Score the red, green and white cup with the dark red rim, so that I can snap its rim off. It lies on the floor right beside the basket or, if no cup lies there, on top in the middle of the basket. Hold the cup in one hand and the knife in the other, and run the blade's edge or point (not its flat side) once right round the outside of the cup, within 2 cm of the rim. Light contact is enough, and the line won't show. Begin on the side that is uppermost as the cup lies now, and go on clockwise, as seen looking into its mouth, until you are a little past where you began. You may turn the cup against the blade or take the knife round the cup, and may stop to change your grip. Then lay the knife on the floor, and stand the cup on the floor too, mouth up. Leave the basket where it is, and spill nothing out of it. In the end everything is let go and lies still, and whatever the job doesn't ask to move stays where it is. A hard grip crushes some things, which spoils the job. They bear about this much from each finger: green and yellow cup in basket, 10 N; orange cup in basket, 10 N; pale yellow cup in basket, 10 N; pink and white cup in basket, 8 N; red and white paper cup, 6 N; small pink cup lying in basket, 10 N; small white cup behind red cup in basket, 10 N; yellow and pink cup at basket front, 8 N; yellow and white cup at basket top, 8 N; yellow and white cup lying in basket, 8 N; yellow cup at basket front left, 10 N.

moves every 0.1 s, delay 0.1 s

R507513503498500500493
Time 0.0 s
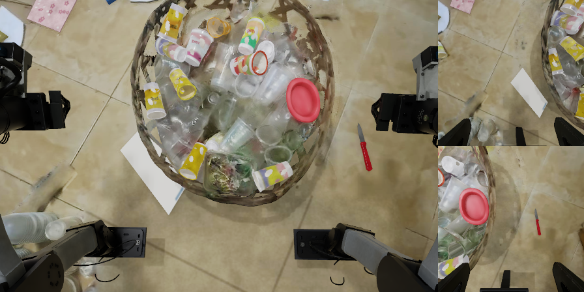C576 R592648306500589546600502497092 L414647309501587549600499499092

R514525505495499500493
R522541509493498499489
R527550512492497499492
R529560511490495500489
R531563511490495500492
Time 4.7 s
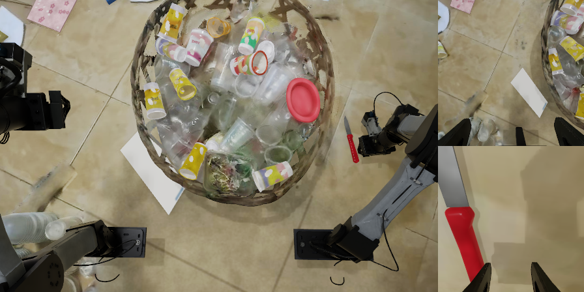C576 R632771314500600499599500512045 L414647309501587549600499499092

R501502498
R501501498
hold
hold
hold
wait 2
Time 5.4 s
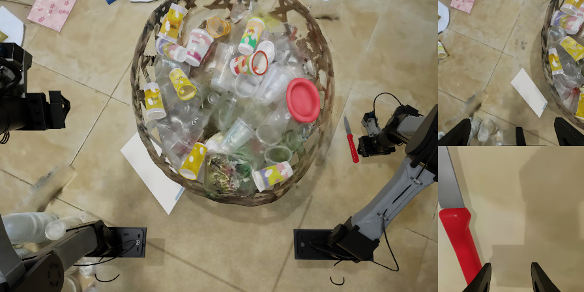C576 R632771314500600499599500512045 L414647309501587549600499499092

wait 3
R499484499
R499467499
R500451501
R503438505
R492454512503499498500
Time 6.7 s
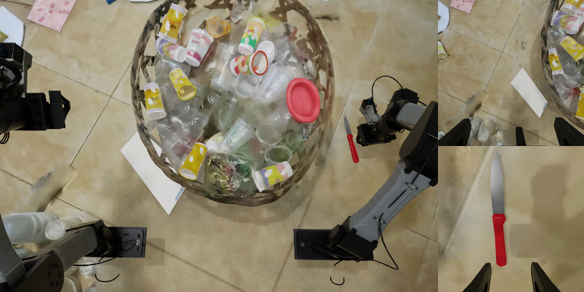C576 R624757321501600500599499516045 L414647309501587549600499499092

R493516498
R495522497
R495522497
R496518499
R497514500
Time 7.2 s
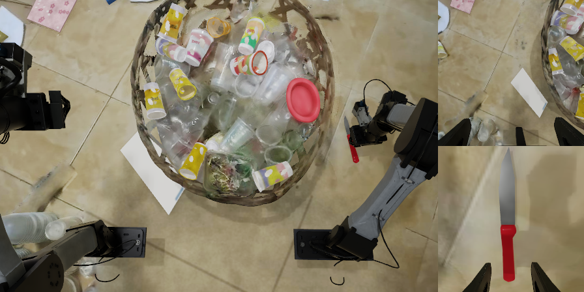C576 R622764320500600499599500515045 L414647309501587549600499499092

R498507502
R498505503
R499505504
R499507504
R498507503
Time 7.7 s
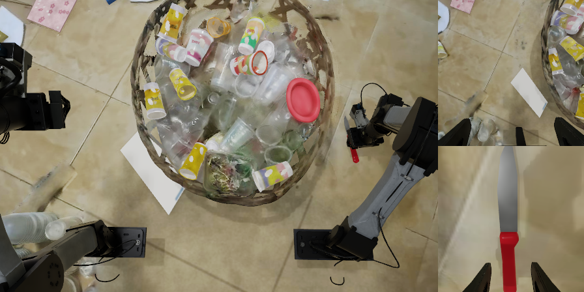C576 R622768320500600498599501514045 L414647309501587549600499499092

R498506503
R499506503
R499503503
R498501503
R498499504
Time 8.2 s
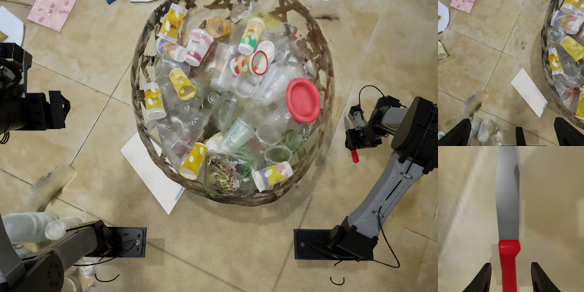C576 R622771319500600498599501514045 L414647309501587549600499499092

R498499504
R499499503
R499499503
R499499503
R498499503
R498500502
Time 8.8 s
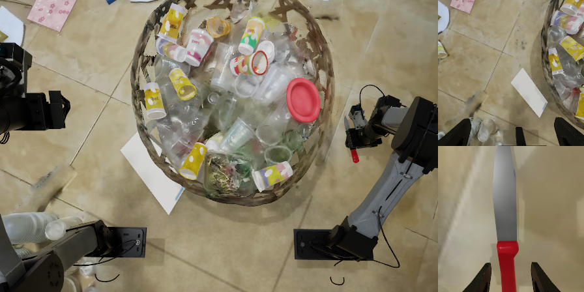C576 R622771320500600498599500513045 L414647309501587549600499499092

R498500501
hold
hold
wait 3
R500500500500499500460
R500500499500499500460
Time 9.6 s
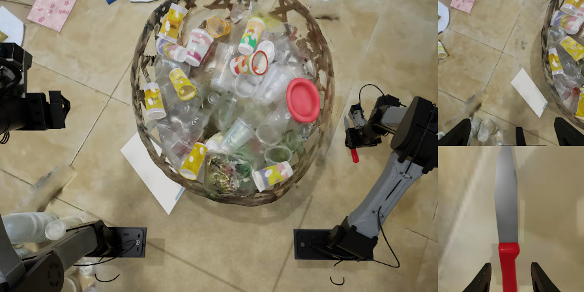C576 R621771320500600499599500513033 L414647309501587549600499499092

R500500499500499500480
R500500499500499500486
R499500499500499500486
R499500499500499500486
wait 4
R499484499502501503490 L507499497501501498495
R499467500503502505490 L514499493501502495495
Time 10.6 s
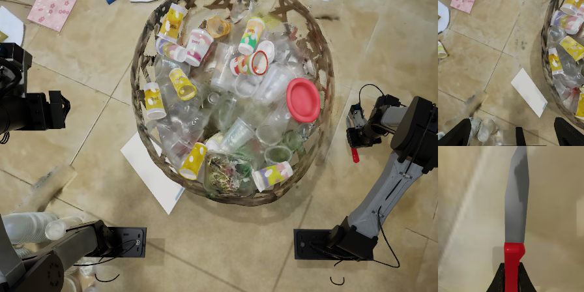C576 R622771321500600499599500513015 L414647309501587549600499499091

R498442499505502508490 L521498488502503492494
R499421505509503510490 L529496485503505489500
R499409507512504510490 L535495481503506486494
R494408504512504511490 L539496480502507484495
R484411498511503512490 L543496478502508482493
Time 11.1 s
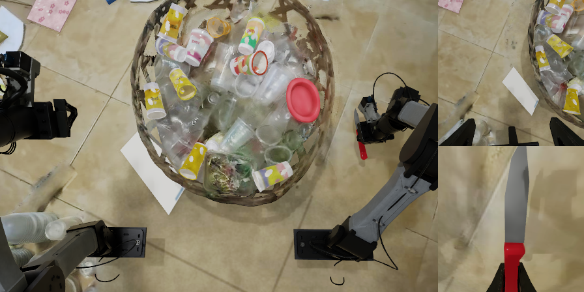C576 R620748320491600502599509512015 L421646304510586550599491495082

R479413495510503513490 L546495477502508480495
R474414493510503513490 L547494475502508479494
R471415494511504513490 L547493474501508478495
R468415497513505512490 L547492474501509478494
R464414499514505512490 L546490474501509478500
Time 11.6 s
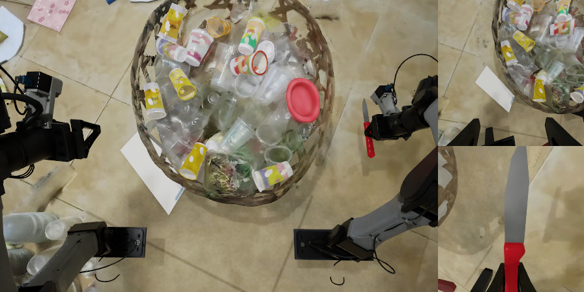C576 R609716314476597508597523512015 L437645295533580550594471484072

R460414499514506512490 L545488474501510477494
R454415499515506513490 L544487473501510477495
R448418496515506514490 L543487471500510477493
R445420493514507515490 L541486470499511477495
R441423489514507517490 L537486469497511477494
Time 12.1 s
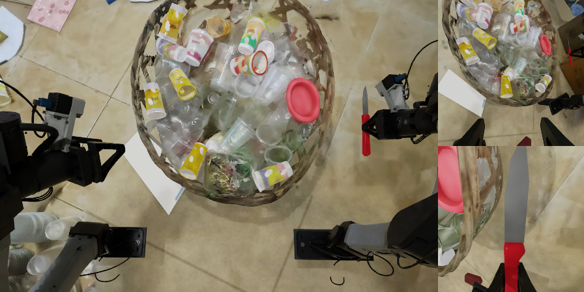C576 R593687309464591520593534512015 L453641285558566548581450470062

R438425486514507518490 L535487470497511477495
R434429482513506521490 L533487470496512478494
R432431479512505523490 L531487468495513478500
R429436474511503525490 L528487469494513479495
R428440471510502527490 L526488470493514480500
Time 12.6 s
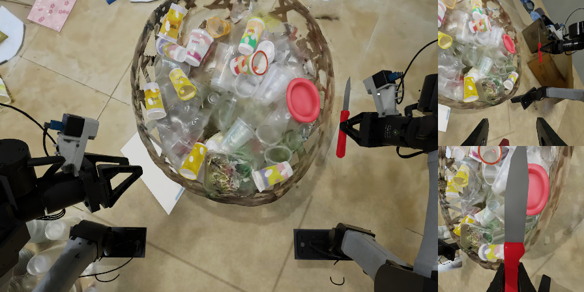C576 R568662302449578536586548519015 L465636274579546539560433457053

R426447467508499530490 L523489472493514481500
R426458462502497532490 L521489472493515481500
R426465460498494534490 L520490473493515482500
R428468459496493535490 L519492474492516482500
R432471458493492536490 L517495478492516484500
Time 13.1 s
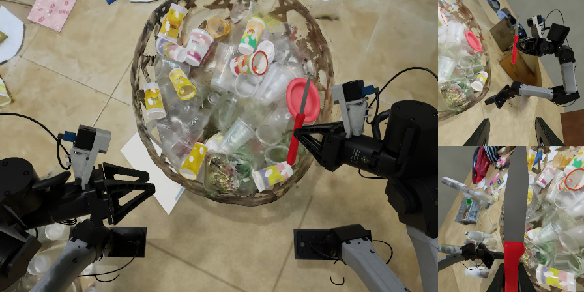C576 R535641291422544544562565545015 L474631267594524524534421448051

R437474461491493536490 L515497480491516486500
R445477466490496534490 L514499484492515488500
R450480470489499532490 L512500485492514489500
R461485479490503526490 L510501487492513491500
R468490487491506520490 L509502489493512493500
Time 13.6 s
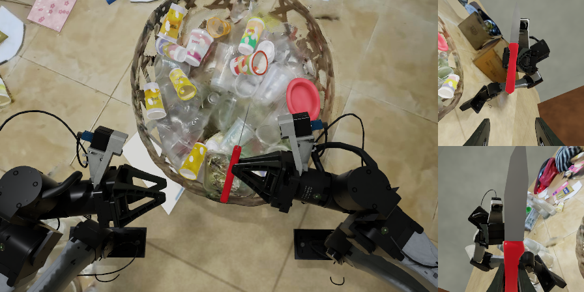C576 R506625271403495524511579560015 L480628263599506508509416446051

R483499501491509511490 L506503490494509496500
R496503509493509504490 L503504492494506498500
R505501512495508502490 L501503494496504500500
R505498507497505502490 L501501494498503500500
R504498504497503502490 L501500495499503500500
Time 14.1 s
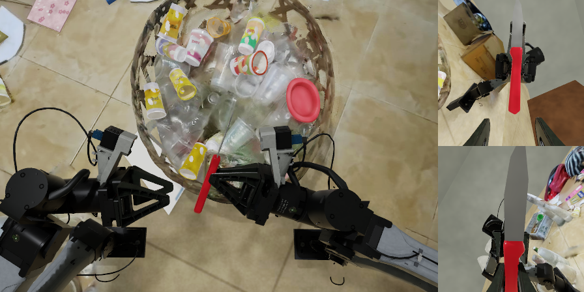C576 R498624269405485529504583555015 L482629262600501502502413450051

R504498503497502502490 L500500495499503500500
R503498501 L500500496
R503498500 L500500497
R502499499
R502499499
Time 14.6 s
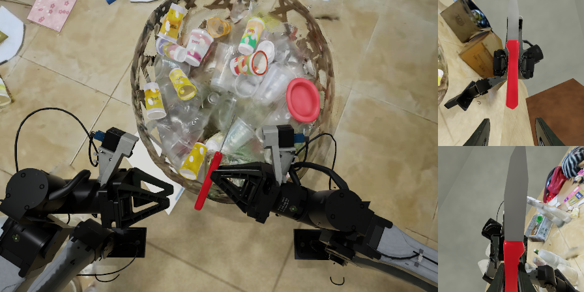C576 R499624270406485531504585553015 L482629261600501499500413451051

hold
hold
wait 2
L509500500
L518499500
L516499505
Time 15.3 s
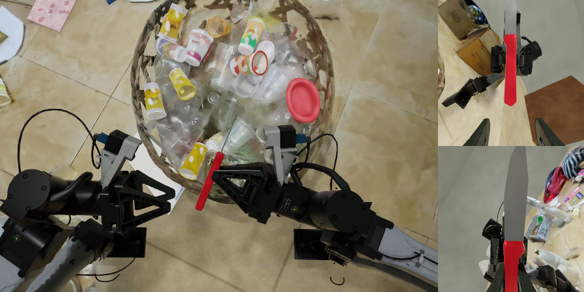C576 R499624270406485531504585553015 L483629258600501495498413451051

L517500513500494500492
L517497513501494499492
L517497511501495499500
L512498512500494500500
L510497511501494499500
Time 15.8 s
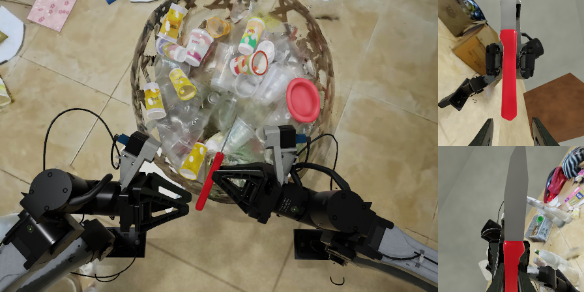C576 R499624270406485531504585553015 L490630258600501493498413451043

L509495509501495499500
L510495509501495499500
L510495509501495499500
L510493509502496498500
L509493508502496498500
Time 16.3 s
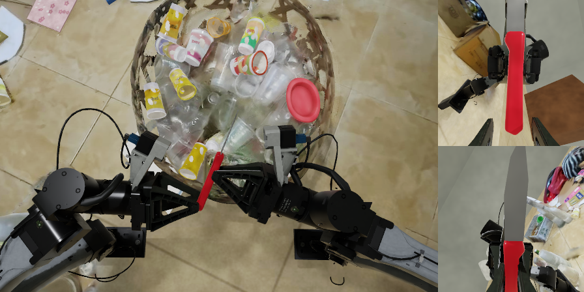C576 R499624270406485531504585553015 L494630259600502495499413451043

L506493507501496499500
L503493507501496499500
L501491507502496498500
L501491506502497498500
L501491506502497498500
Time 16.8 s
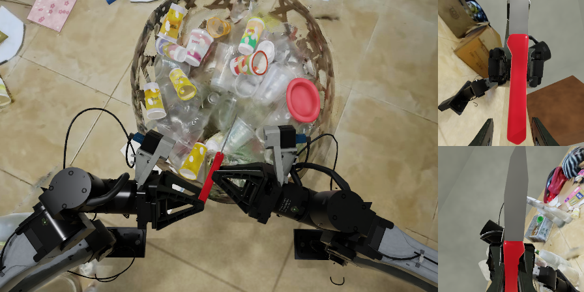C576 R499624270406485531504585553015 L496631259600502495500413451043

L501491506502497498500
L500491504502497498500
L500492503502498498500
L500494501
L500497500
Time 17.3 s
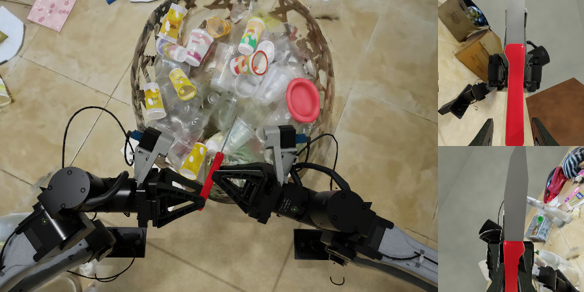C576 R499624270406485531504585553015 L496629261600501498500413450043

hold
hold
hold
L500500499500500500460
L500500500500500500460
L500500500500500500481
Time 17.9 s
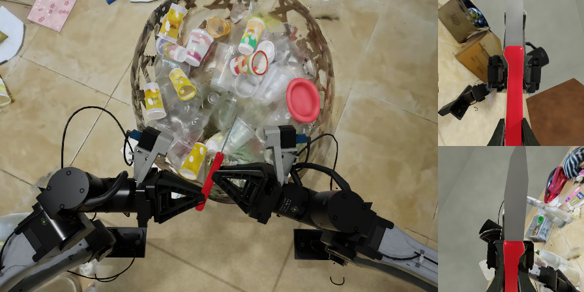C576 R499624270406484531503585553015 L496629261600501499500413450018

L499500500500501500482
L499500500500501500482
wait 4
R499501500501500500540
R499501500500500500540
R499501501500500499532
R499501500500500499507
hold
